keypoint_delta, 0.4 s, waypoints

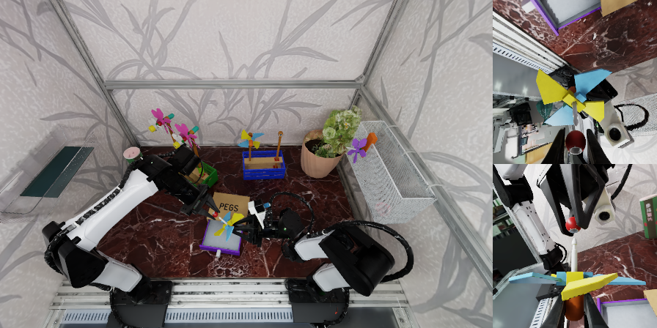R -42 672 288, -100 -7 0, -3 37 93, 17. L -105 610 310, 65 73 -23, 50 -18 85, 18. Camera 878, 0 76 65, 100 0 0

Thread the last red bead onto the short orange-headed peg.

R500500500500506516500493484 L507504503486505477503498508
